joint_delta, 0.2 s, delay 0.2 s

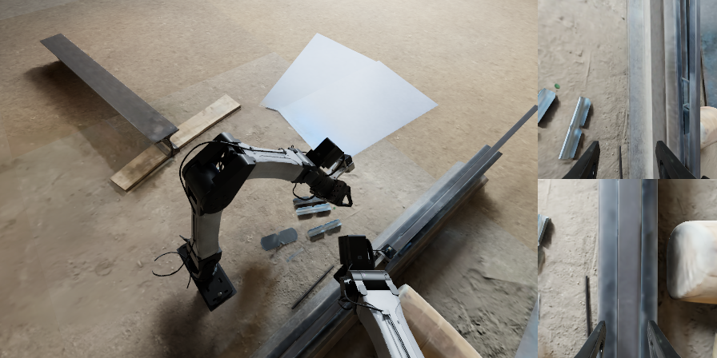R joints 54 119 89 -44 21 47, 315 22 157, 44 0 -90, 6 -100 3, 39. L joints -2 104 65 -16 27 -22, 437 219 184, 49 -47 -74, 4 -83 55, 52. Camera 12 16 902, 34 46 -82, 81 -59 0

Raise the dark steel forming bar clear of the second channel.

R496511501510500500501 L500500500500500500499
